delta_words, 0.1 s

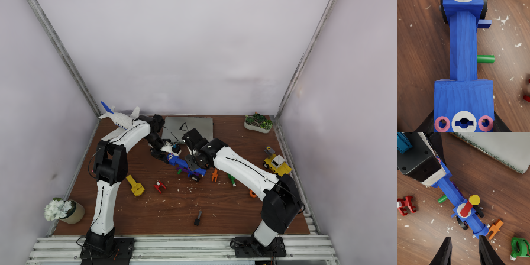R -13 722 427, -22 89 40, 87 0 49, 33. L -141 828 505, 46 86 -21, -42 0 -91, 52. Camera 896, 0 78 63, 100 -1 0

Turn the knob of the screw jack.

R up 17 away 1 tipaway 2 tipleft 1 open 1 L right 0 tipaway 0 close 14
